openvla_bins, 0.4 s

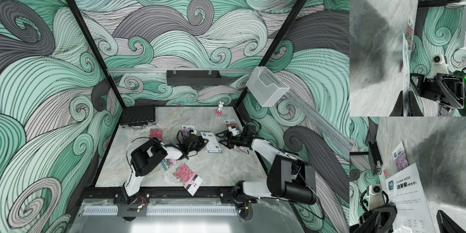R 310 154 757, -70 2 71, 50 72 48, 72. L 223 172 757, 84 -12 53, 30 -71 -64, 5. Camera 795, 0 -64 -77

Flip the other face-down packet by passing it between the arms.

117 90 99 156 119 130 204 81 65 119 144 105 28 0
